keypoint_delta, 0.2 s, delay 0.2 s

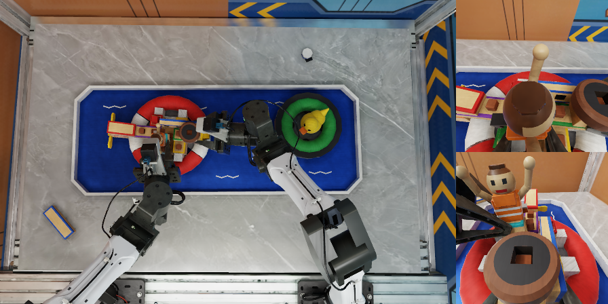R -78 777 126, -96 26 9, 9 0 100, 47. L -161 757 89, -2 40 91, 100 -1 2, 31. Camera 860, 1 100 10, 100 -1 0

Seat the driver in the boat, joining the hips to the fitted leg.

R500500500504500545496500455 L502502500477500498539500501
